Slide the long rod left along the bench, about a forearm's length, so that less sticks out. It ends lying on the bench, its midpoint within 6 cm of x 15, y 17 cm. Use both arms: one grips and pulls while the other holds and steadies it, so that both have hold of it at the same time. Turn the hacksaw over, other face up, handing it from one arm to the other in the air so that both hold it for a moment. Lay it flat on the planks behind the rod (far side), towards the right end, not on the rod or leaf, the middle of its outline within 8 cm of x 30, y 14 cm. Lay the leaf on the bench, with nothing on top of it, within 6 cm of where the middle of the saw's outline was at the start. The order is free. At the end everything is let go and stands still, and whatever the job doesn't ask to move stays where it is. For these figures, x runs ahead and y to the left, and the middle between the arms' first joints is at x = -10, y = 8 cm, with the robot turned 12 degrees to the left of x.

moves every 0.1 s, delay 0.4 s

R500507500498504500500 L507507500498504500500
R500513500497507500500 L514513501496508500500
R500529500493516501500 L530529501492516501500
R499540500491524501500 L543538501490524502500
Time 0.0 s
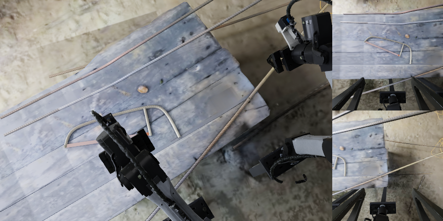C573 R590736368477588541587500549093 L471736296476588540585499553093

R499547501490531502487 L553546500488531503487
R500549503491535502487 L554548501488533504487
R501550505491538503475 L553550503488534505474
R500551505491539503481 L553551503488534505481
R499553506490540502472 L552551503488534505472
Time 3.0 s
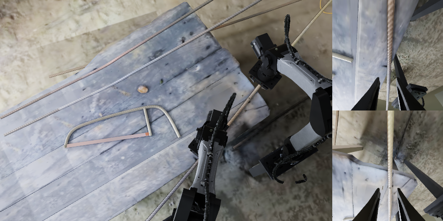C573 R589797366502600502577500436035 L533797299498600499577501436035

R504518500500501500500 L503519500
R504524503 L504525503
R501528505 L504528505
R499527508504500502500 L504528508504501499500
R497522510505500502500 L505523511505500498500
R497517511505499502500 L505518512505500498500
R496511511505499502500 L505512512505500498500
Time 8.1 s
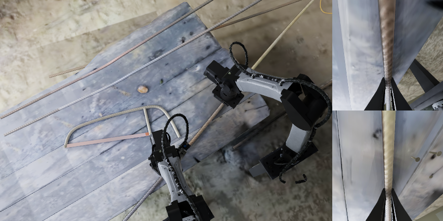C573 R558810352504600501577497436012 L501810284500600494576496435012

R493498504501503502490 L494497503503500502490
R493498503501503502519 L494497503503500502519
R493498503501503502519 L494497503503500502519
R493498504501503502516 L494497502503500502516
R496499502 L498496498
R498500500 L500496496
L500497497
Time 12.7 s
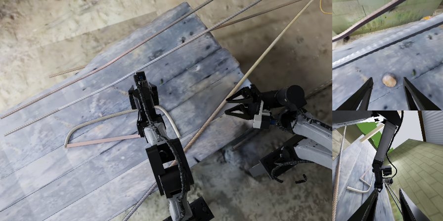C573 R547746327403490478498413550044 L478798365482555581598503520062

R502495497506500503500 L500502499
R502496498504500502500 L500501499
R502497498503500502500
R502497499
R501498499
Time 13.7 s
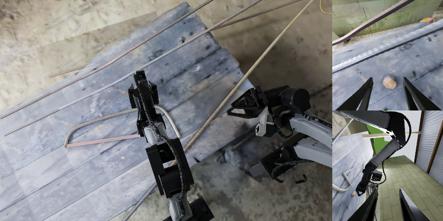C573 R548740323406486469509402515044 L477797366481554582598503520062

hold
hold
hold
hold
L501505501
L501511502
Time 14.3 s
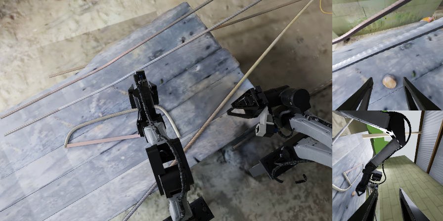C573 R548740323406486469510402515044 L478798366482555582598503520062

L502522503
L503530503
L503529503
L502524502
L501515501503499501500
L501510499503499501500
L501506498
L501505497
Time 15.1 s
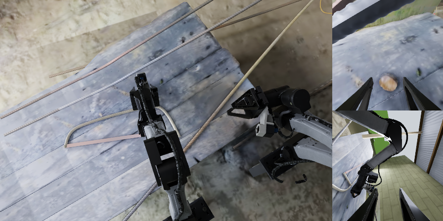C573 R548740323406486469509402516044 L478807367483557581598503519062

L501505496
L502506495
L502507495
L502507495
L501506496
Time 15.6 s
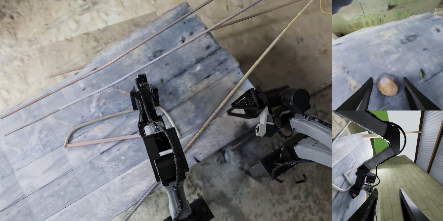C573 R548740323406486470509402516044 L478809368482554582598503519062

L500503498
hold
hold
hold
L501501499500500500495
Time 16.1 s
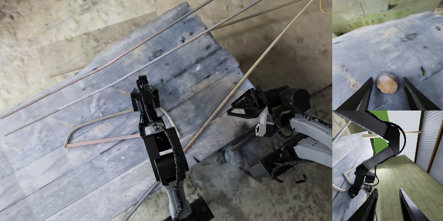C573 R548740323406486470509402516044 L479810367482554582598503519062

L501501499500500500495
L500501499499500500494
L500501500499500500494
L500501500499500500494
L500501500499500500494
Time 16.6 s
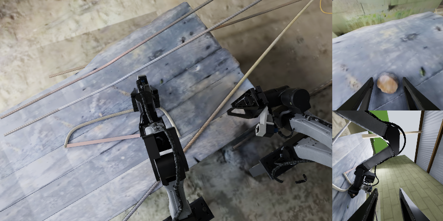C573 R548740323406486470509402516044 L478810367482554582598503520059

L500501500499501500494
L500501500499501500494
L500501500499500500494
L500501500499500500494
L499501500499500500494
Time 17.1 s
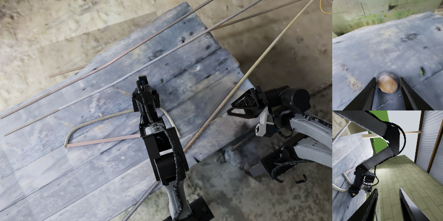C573 R548740323406486470509402516044 L479810367481554582598503520048

L499501500499500500494
L499501500500500500495
L499501499500500500495
L499497499500500500507
L500494500
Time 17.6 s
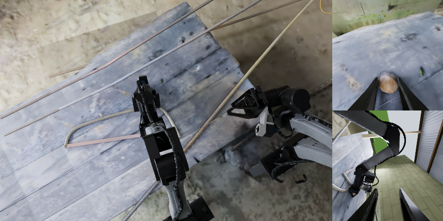C573 R548740323406486470509402516044 L479811367482554582598503520041

L500483499
L500472499
L494458489
L489445483
L478443468504499501500
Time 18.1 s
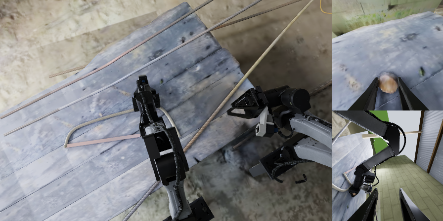C573 R548740323406486470509402516044 L479811367482554582598503520041

L468453452504499501500
L465474439
L466488436501501501500
L472496443502503501500
L477498450503504502500
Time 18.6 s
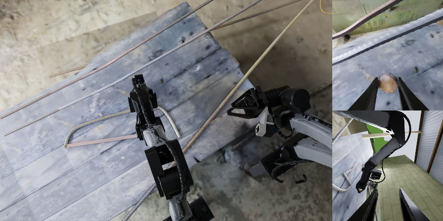C573 R548740323406486470509402516044 L475798361480555581598503522041

L484501463505505503500
L488502473506506503500
L494502487507506505500
L495503495508506505500
L499508500506505505500
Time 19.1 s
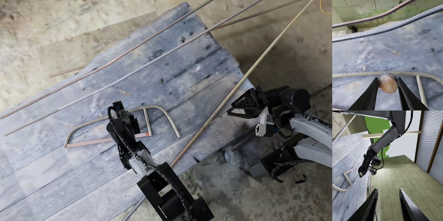C573 R548740323406486470509402516044 L459799335477560577596501528041

L499509502506504504500
L498503503506503505500
L497499504507503505500
L497495503506502505500
L497494503506502504500
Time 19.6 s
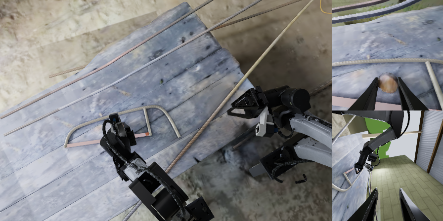C573 R548740323406486470509402516044 L457806328480559578597500526041

L498492502505502504500
L498492501505502504500
L499492501505502503500
L499492501504501503500
L499493500504501503500
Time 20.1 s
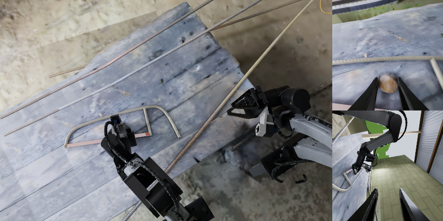C573 R548740323406486470509402516044 L457810329480558579597500524041

L499494500503501502500
L499494501503501502500
L499495502
L500497501
hold
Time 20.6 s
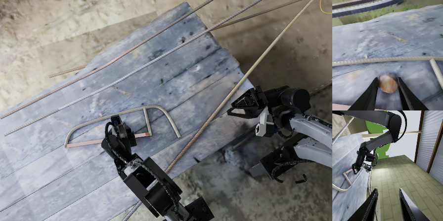C573 R548740323406486470509402516044 L457809329479556580597501524041

hold
hold
L500500500500500500516
L500500500500500500516
L500499500500500500510
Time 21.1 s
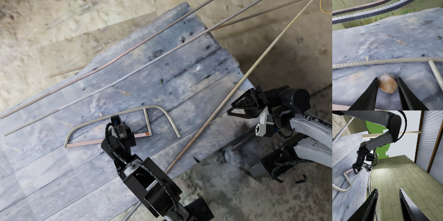C573 R548740323406486470509402516044 L457808329479554582597502523041

hold
hold
hold
L500497500
L500493500
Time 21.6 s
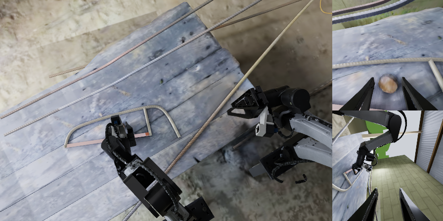C573 R548740323406486470509402516044 L457808329479554582597502523056

L500483500
L500472500
L500463502498504502500
L500460503495508503500
L501468506489518506493
L505480504483526507493
L510497503476535510490
L517509501472541511494
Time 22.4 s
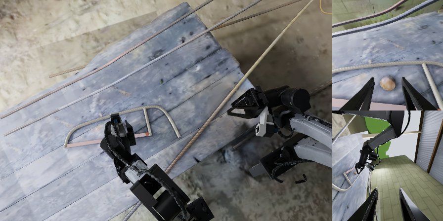C573 R548740323406486470509402516044 L457800329480553582598504521056

L521522500468546512490
L525531498464550512493
L529532497463553513494
L530530496462556515500
L529527491462554515500
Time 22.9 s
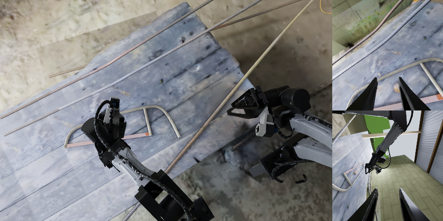C573 R548740323406486470509402516044 L453787335495564577596524487042

L525525487463551514500
L521521481467541510500
L518517477472531507500
L515513474479519503500
L513509477484511500500
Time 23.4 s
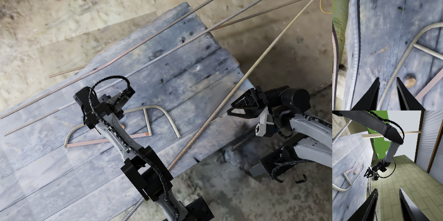C573 R548740323406486470509402516044 L455793344514588545561528426035

L510507482489506498500
L509506488491504498500
L508506491492502498500
L508506492493502498500
L508506493494501497500
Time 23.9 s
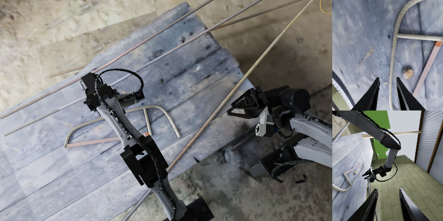C573 R548740323406486470509402516044 L458796341513597521532516407035

L507504494495501498500
L504502496497500498500
L502500499
hold
hold
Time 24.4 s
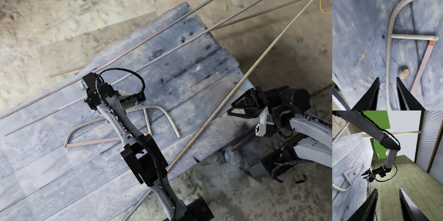C573 R548740323406486470509402516044 L459797339515598515530510405035

hold
hold
L500504503
L501508505
L501516507501501500500
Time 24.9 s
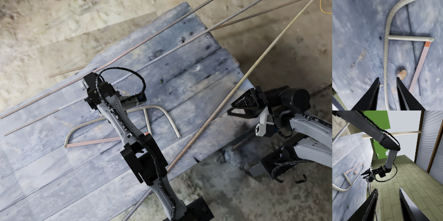C573 R548740323406486470509402516044 L460797339516598513530508405035

L501522509
L501527509
L502530506
L501527504
L500523504
L499516504
L499512503
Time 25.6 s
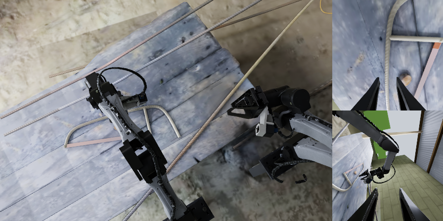C573 R548740323406486470509402516044 L461803340516598513529507405035

L500508502
L501507501
L502506500
L502506500
L502506499
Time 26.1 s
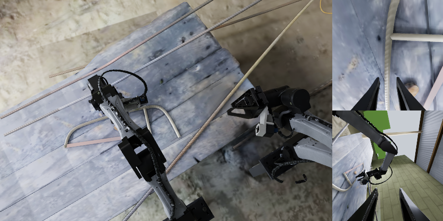C573 R548740323406486470509402516044 L460809341516598513528508404035

L502506499
L502505499
L501503500
hold
hold
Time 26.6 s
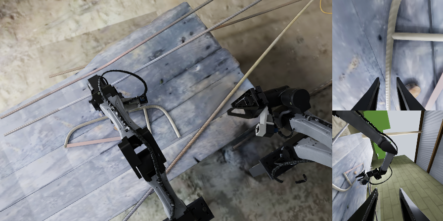C573 R548740323406486470509402516044 L460810342516598514528509404035

hold
L501500501500500500465
L501500501500501500465
L501500500500501500487
L501500498500501500490
L501500499499501500490
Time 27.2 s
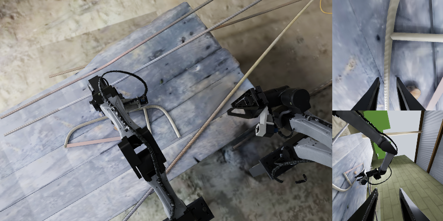C573 R548740323406486470509402516044 L461811341516598513529508405025

L501500498499501500490
L501496498
L501491498
L504480497
L507469496
L521457495499499498490
L533445495499497498490
L545437496498489492490
L553431495496481487490
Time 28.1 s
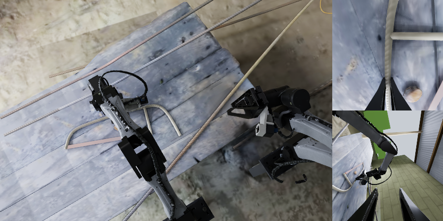C573 R548740323406486470509402516044 L461811342516598513529508405011

L556432490491470478490
L555436488487462470490
L556435485484456465490
L560433483482454462490
L565427479481453460490
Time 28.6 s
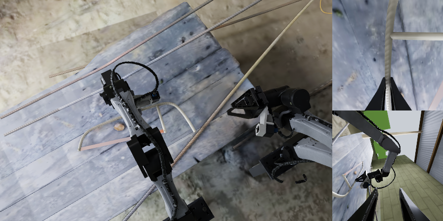C573 R548740323406486470509402516044 L475803340524597506535497406011

L570421476481452459490
L572414473482452458490
L573410475483453457490
L569409478485455459490
L564411482488457460490
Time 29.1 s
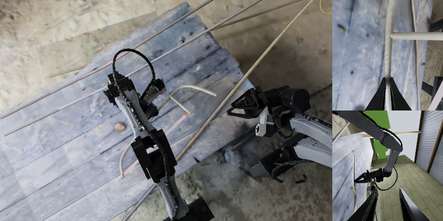C573 R548740323406486470509402516044 L494793335555583505567460437011

L556414484490461463490
L550417485492465464490
L543419488495469466490
L539421488497473468490
L534423488498477470490
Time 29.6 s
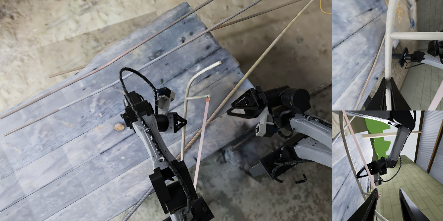C573 R548740323406486470509402516044 L517774322574563520566427485011

L531424489501480472490
L524433493503485477490
L519441496506490481490
L510451502508495488490
L504460505511497493490
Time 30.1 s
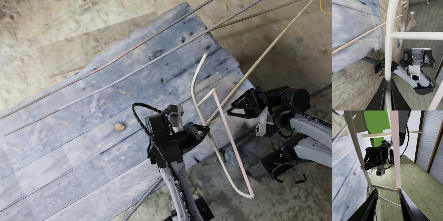C573 R548740323406486470509402516044 L535754312576547546539412526011

L502465505514499497490
L502465504517501499490
L502466504518502500490
L502465503519502501490
L502467503518502501490
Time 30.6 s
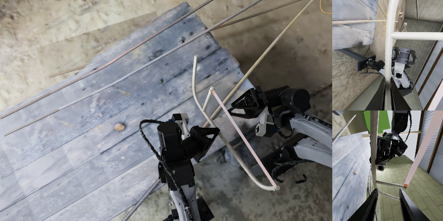C573 R548740323406486470509402516044 L540746309576538552518410540011

L502472503516503501490
L501478504512503501490
L500485505509502501490
L499490504506501501490
L499496503503500501490
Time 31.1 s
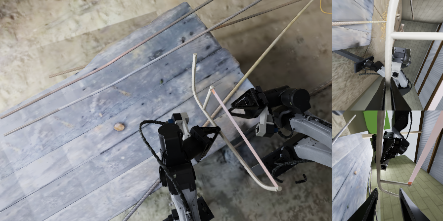C573 R548740323406486470509402516044 L541743309576535555517408535011

L499500502
L499501502
L498502502
L498502501
L499502501
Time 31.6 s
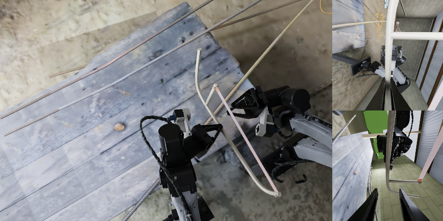C573 R548740323406486470509402516044 L541737310577529556517405526011

L500502500
hold
L499502500
L499502500
L499502500
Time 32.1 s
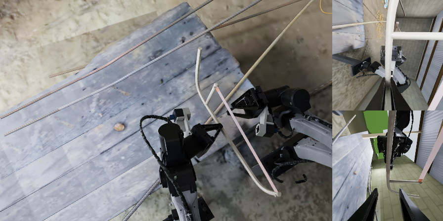C573 R548740323406486470509402516044 L541737310577530556518405525011

R494499498499500501500 L499502500
R488498496498499502500 L499502500
R476496492496498503500
R466495491495498504500
R465492494497500503500
R467489499499504503500
R475490502500505502500
R480494504500505501500
R487499506500504500500
R491499505500503500500
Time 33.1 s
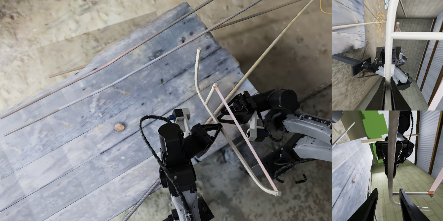C573 R539740318408483464510403522044 L541738310577530557518405526011

R494498503
R496496501
R496496501
R496496501
R497496500501500501460
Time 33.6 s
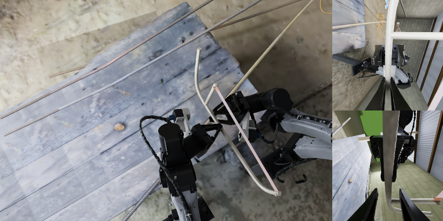C573 R534739318407482468511403522044 L541738310577530557518405526011

R498499500501500501460
R499500500501500500478
R500498500499500500490
R500498500498500500490
R500498500498500500490
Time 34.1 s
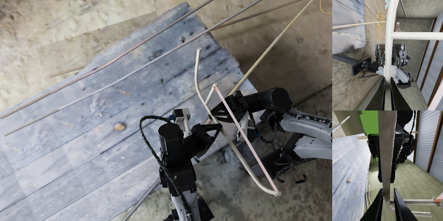C573 R533738318407482468512403521017 L541738310577530557518405526011

R500498500
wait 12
L500501500501501500530
L500501500501501500530
R501498501 L500502501499500500523
R502496501507501504490 L499506501495498499500
R503495499509501505490 L498507501494497499500
R503495499509501505490 L497507502494497499500
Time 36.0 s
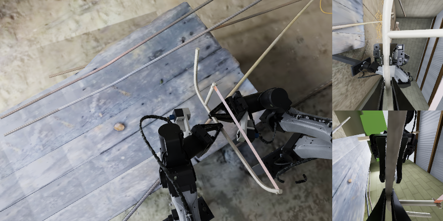C573 R533739318407482468510404524011 L541737310577529556519404523028

R502496498509501504490 L498506501494497499500
R502496498507500504490 L498506501495497499500
R502497498505500503490 L493504497495498499500
R502498499503499502490 L488501493497498500500
R502502499501499499490 L478495485
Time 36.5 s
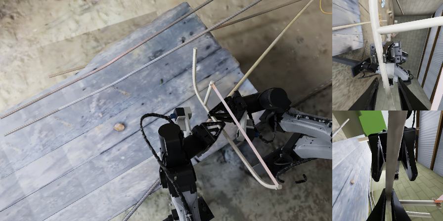C573 R533739318407482469509404527011 L542736310578528556519404521040

R503506500 L471487477
R509518503498502492490 L473486473502504499500
R515530505497505487490 L482489471501506498500
R523547507495507480490 L497495474500508497500
R525559509494508475490 L505496479501507497500
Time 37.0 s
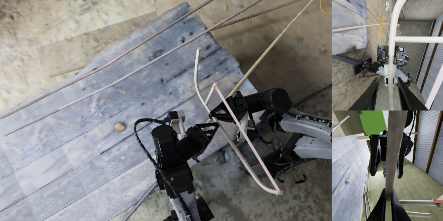C573 R533738318407481468513403520011 L535736309574531559518405527040

R524568512491509470490 L509495485503506497500
R522573512489508468490 L507494490503504497500
R521576513487509465490 L504493495503502497500
R521576513486509463490 L502493497503501497500
R519570516487511461490 L502493498503501497500
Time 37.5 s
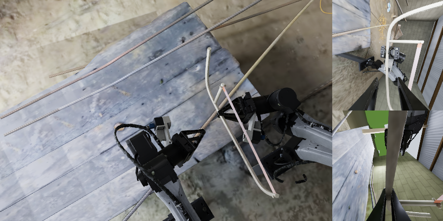C573 R541745321403492478504401515011 L527734303575533557520406528040

R518563517489511460490 L501494498502501497500
R514558519489512459490 L501496499
R513555520489513458490 L500498500
R508547521490514459490
R504539520490514460490
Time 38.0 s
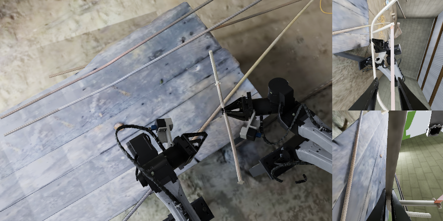C573 R547768331405531496469409527011 L528734301577531556520405525040

R500532521491515461490
R498528522490518461490
R498524520490519461490
R499523517490520461490
R502520511490520463490
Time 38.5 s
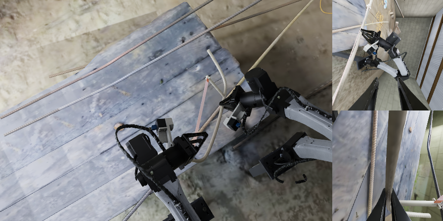C573 R549787343435576509434438542011 L529733301578529556518405524040

R506519506490519464490
R510518500490517467490
R513518496490515470490
R515521492490512477490
R516523490490509482490
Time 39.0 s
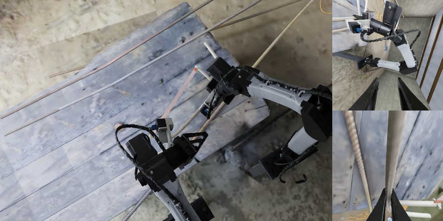C573 R542796357478596516424473560011 L528733301578529556518405524040

R516524487491505487490
R514524486491503490490
R512519486492502493490
R510516486493501495490
R511511485493501495490
